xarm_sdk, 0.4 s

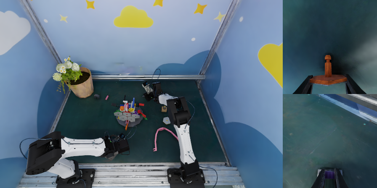R 584 -92 30, 61 51 -61, 64 -77 0, 13. L 144 144 32, 37 23 -90, -56 -71 -42, 53. Camera -122 -54 889, 63 0 -77, 0 -100 0
right.set_servo_cartesian([583.5, -92.3, 30.1, -179.9, -52.3, 39.9])
right.set_gripper_position(120)
left.set_servo_cartesian([144.0, 144.2, 32.4, -154.9, -7.7, -42.0])
left.set_gripper_position(482)

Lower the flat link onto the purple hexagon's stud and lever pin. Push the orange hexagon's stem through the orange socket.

right.set_servo_cartesian([581.5, -92.2, 30.1, -179.5, -51.8, 39.7])
right.set_gripper_position(0)
left.set_servo_cartesian([143.6, 145.2, 36.5, -154.9, -7.6, -41.9])
left.set_gripper_position(108)
